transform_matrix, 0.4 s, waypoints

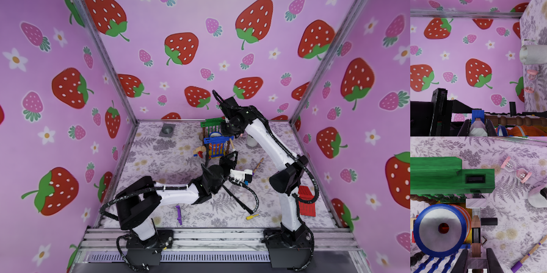R 426 -56 260, 50 9 -86, 16 -99 -1, 18. L 293 -77 253, 82 -58 0, 0 0 -100, 15. Camera -124 55 882, 64 0 -77, 0 -100 -1
right matrix: 0.853 0.163 0.496 0.426 0.135 -0.986 0.093 -0.056 0.504 -0.012 -0.863 0.260; gripper: 0.018
left matrix: -0.579 0.002 0.815 0.293 -0.815 0.003 -0.579 -0.077 -0.003 -1.000 0.000 0.253; gripper: 0.015

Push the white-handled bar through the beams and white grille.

right matrix: 0.857 0.166 0.487 0.424 0.140 -0.986 0.088 -0.056 0.495 -0.007 -0.869 0.259; gripper: 0.000
left matrix: -0.576 0.001 0.818 0.303 -0.818 0.002 -0.576 -0.075 -0.002 -1.000 0.000 0.253; gripper: 0.000
